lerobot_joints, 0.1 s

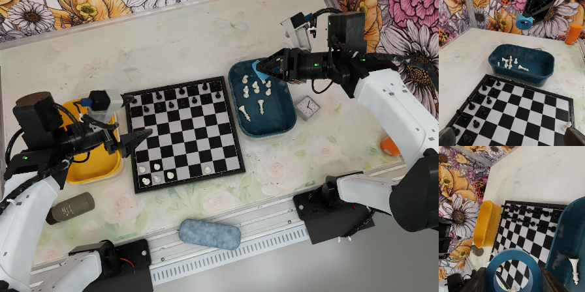R joints -4 75 53 -26 -54 21, 327 -190 208, 45 78 -43, 21 -56 -80, 47. L joints -7 72 47 -15 63 35, 283 121 218, 25 -92 -29, -96 -26 3, 91. Camera -3 14 792, 28 -8 -96, -27 -96 0
{"right_j1.pos": -4.2, "right_j2.pos": 74.7, "right_j3.pos": 53.1, "right_j4.pos": -25.5, "right_j5.pos": -54.4, "right_j6.pos": 21.1, "right_grip.pos": 51, "left_j1.pos": -6.6, "left_j2.pos": 72.2, "left_j3.pos": 46.5, "left_j4.pos": -14.5, "left_j5.pos": 62.6, "left_j6.pos": 35.4, "left_grip.pos": 99}

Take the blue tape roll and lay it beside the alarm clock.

{"right_j1.pos": -18.6, "right_j2.pos": 79.1, "right_j3.pos": 63.1, "right_j4.pos": -62.3, "right_j5.pos": -51.2, "right_j6.pos": -21.0, "right_grip.pos": 2, "left_j1.pos": -6.4, "left_j2.pos": 72.2, "left_j3.pos": 46.6, "left_j4.pos": -14.8, "left_j5.pos": 63.2, "left_j6.pos": 35.9, "left_grip.pos": 100}
